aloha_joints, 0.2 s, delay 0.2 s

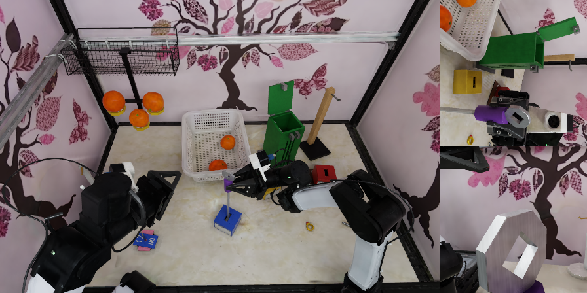R joints 33 109 49 88 -68 27, 251 47 258, -22 96 17, 97 23 -1, 24. L joints -32 39 68 -54 0 -78, 180 187 368, 77 -49 -41, 23 -40 89, 59. Camera -139 77 873, 65 -1 -76, -2 -100 -1
[-0.553, 0.678, 1.194, -0.942, 0.006, -1.355, 0.63, 0.571, 1.897, 0.847, 1.535, -1.180, 0.465, 0.25]

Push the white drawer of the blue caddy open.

[-0.553, 0.678, 1.194, -0.942, 0.006, -1.355, 0.64, 0.573, 1.868, 0.846, 1.544, -1.194, 0.471, 0.00]
